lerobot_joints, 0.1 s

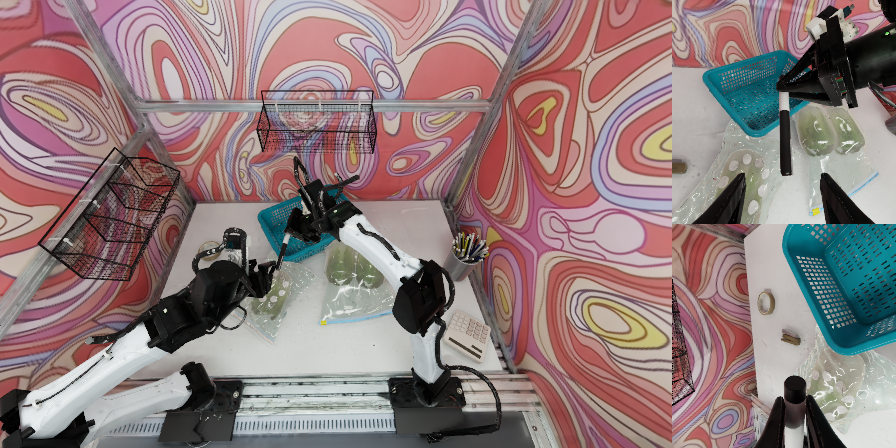R joints 40 114 112 -45 -19 56, 378 75 256, 30 66 -68, -3 -71 -70, 13. L joints -49 52 55 -34 -26 -29, 241 125 297, 83 -31 -45, -23 -95 23, 51. Camera -124 -55 897, 64 -1 -77, -2 -100 0
{"right_j1.pos": 40.2, "right_j2.pos": 114.2, "right_j3.pos": 112.5, "right_j4.pos": -44.8, "right_j5.pos": -19.2, "right_j6.pos": 55.7, "right_grip.pos": 15, "left_j1.pos": -49.2, "left_j2.pos": 52.3, "left_j3.pos": 55.4, "left_j4.pos": -33.6, "left_j5.pos": -25.8, "left_j6.pos": -29.1, "left_grip.pos": 56}

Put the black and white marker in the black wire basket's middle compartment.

{"right_j1.pos": 40.3, "right_j2.pos": 114.0, "right_j3.pos": 114.3, "right_j4.pos": -43.1, "right_j5.pos": -20.3, "right_j6.pos": 56.3, "right_grip.pos": 0, "left_j1.pos": -49.6, "left_j2.pos": 51.6, "left_j3.pos": 56.6, "left_j4.pos": -34.5, "left_j5.pos": -26.6, "left_j6.pos": -29.5, "left_grip.pos": 56}
